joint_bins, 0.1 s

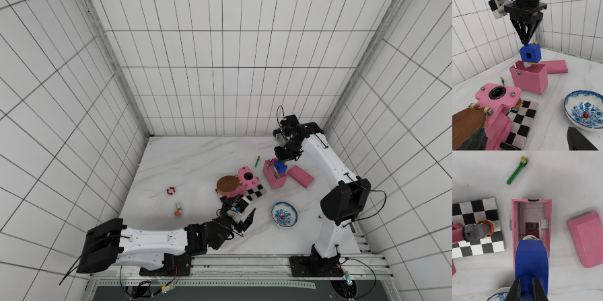R joints 15 109 112 -78 -1 -2, 395 -192 209, 24 8 -97, 31 -95 -1, 13. L joints -78 66 29 24 -38 1, 175 -13 213, 76 -62 -18, -65 -74 -16, 74. Camera -119 57 882, 64 1 -76, 0 -100 0

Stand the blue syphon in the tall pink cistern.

128 126 122 134 128 127 0 128 128 128 128 128 128 203
